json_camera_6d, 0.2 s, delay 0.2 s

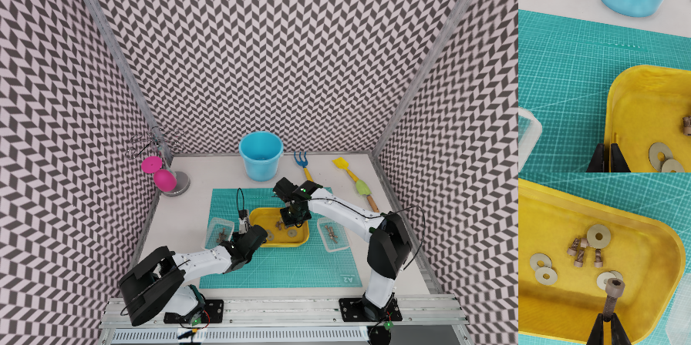R 131 195 839, -1 52 85, 96 -23 16, 8. L -40 229 868, 6 -22 97, 98 -15 -9, 7. Camera 882, -2 -63 -78
{"right": {"position": [0.131, 0.195, 0.839], "rotation": [-0.283, -0.819, 0.499, 0.959, -0.235, 0.158], "gripper": 0.008}, "left": {"position": [-0.040, 0.229, 0.868], "rotation": [-0.164, -0.963, -0.212, 0.985, -0.147, -0.092], "gripper": 0.007}}

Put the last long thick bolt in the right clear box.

{"right": {"position": [0.135, 0.193, 0.833], "rotation": [-0.281, -0.821, 0.497, 0.960, -0.231, 0.160], "gripper": 0.003}, "left": {"position": [-0.040, 0.229, 0.868], "rotation": [-0.163, -0.963, -0.213, 0.985, -0.147, -0.092], "gripper": 0.002}}
